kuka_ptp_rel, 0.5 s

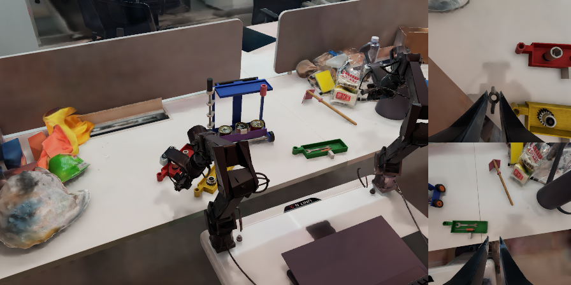R joints -32 52 64 -68 -16 -21, 214 -380 226, 56 -6 -82, -11 -99 0, 17. L joints -6 59 33 -41 -26 -43, 222 356 74, 37 39 -85, 69 -73 -4, 19. Camera -663 619 930, 73 -32 -60, -40 -92 0

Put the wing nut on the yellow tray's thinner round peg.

R: GRIP(16.3)
L: PTP_REL {A1 -17.12, A2 10.16, A3 6.52, A4 -0.70, A5 -3.65, A6 -10.31}
L: GRIP(3.3)
